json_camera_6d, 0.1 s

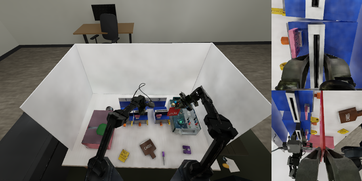R 307 132 878, -61 60 51, 13 71 -69, 3. L 50 210 1065, 2 70 71, -4 -71 70, 22. Camera 1010, -3 -69 -72
{"right": {"position": [0.307, 0.132, 0.878], "rotation": [0.779, 0.359, 0.513, 0.127, 0.712, -0.691], "gripper": 0.003}, "left": {"position": [0.050, 0.210, 1.065], "rotation": [-0.999, 0.039, -0.011, -0.035, -0.711, 0.702], "gripper": 0.022}}

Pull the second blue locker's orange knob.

{"right": {"position": [0.307, 0.132, 0.878], "rotation": [0.780, 0.358, 0.513, 0.128, 0.712, -0.691], "gripper": 0.000}, "left": {"position": [0.073, 0.193, 1.044], "rotation": [-0.998, 0.050, 0.025, -0.020, -0.734, 0.679], "gripper": 0.000}}
